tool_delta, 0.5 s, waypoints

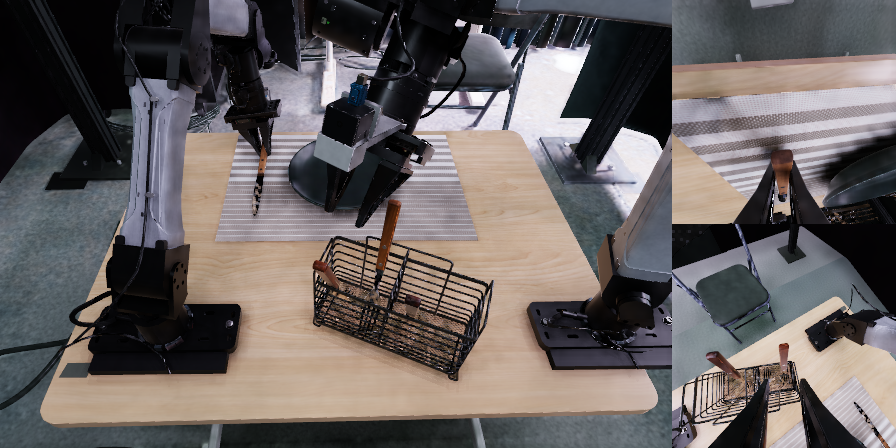R 14 308 297, -39 75 -53, -85 -7 52, 34. L -143 533 677, 14 97 -21, 99 -15 -1, 15. Camera 552, 0 75 67, 100 -1 0

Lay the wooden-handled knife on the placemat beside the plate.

R498502508504499500501 L496503506497497499496
